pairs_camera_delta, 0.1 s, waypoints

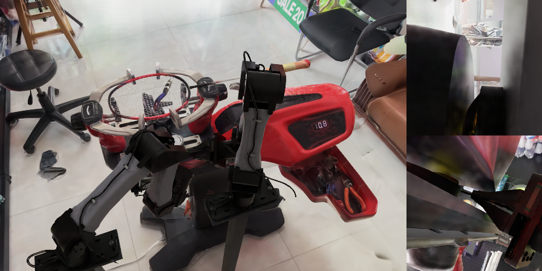R -19 58 1036, -87 13 48, -3 95 -31, 28. L -171 86 1107, -47 -61 64, -5 -70 -71, 3. Camera 1752, 0 -63 -77

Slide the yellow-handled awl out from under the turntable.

R: position x=+0 y=+0 z=+0 rotation rx=-0.1 ry=+0.2 rz=+0.1 grip=+1 | L: position x=+1 y=+0 z=+0 rotation rx=-0.8 ry=+0.2 rz=+1.1 grip=-3
